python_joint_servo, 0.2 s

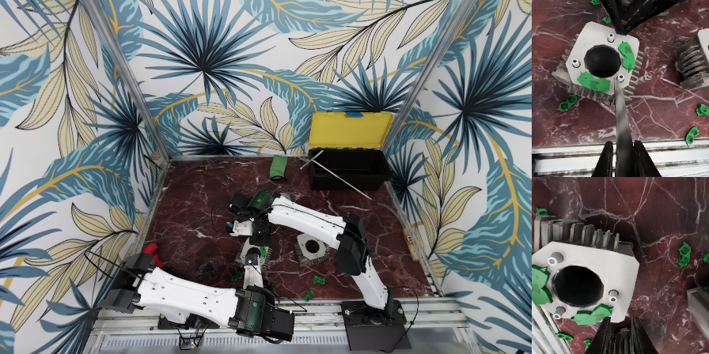R joints 61 126 120 -82 2 -22, 215 73 130, 3 2 -100, 99 -12 3, 19. L joints -101 77 56 -70 -41 -105, 69 79 150, 63 -11 -77, 1 -99 15, 17. Camera -102 69 880, 62 -2 -78, -2 -100 1
right.servo_j([1.063, 2.202, 2.094, -1.426, 0.044, -0.387])
right.gripper.move(0.019)
left.servo_j([-1.758, 1.348, 0.982, -1.222, -0.708, -1.840])
left.gripper.move(0.017)

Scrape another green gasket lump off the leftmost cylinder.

right.servo_j([1.065, 2.194, 2.097, -1.416, 0.025, -0.393])
right.gripper.move(0.020)
left.servo_j([-1.735, 1.408, 1.024, -1.222, -0.703, -1.830])
left.gripper.move(0.000)
